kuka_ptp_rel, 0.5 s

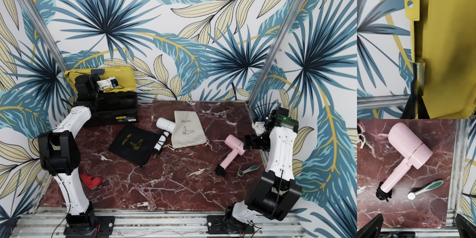R joints -27 86 85 -78 -5 -26, 274 -424 193, 20 0 -98, -2 -100 0, 91. L joints 3 117 98 15 -5 89, 633 351 307, 99 14 -7, -7 -1 -100, 5. Camera -111 -58 886, 62 -2 -78, -1 -100 2

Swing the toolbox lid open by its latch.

L: PTP_REL {A1 -0.05, A2 0.29, A3 -1.45, A4 2.15, A5 -0.03, A6 0.21}
L: GRIP(45.7)
